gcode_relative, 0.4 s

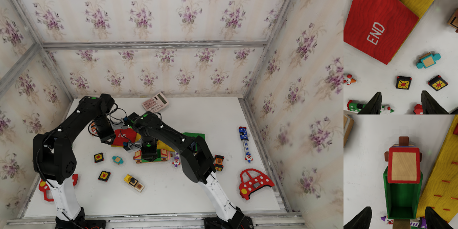R 303 29 84, -1 0 -100, 100 8 -1, 75. L 366 234 117, 0 0 -100, -88 -47 0, 55. Camera -126 -59 878, 65 -2 -76, -2 -100 1

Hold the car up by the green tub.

T1 G91 G1 X4.7 Y0.8 Z-23.2 A0.8 B-0.4 C-0.4 S76.0
T2 G91 G1 X0.0 Y0.0 Z0.0 A0.0 B0.0 C0.0 S55.0
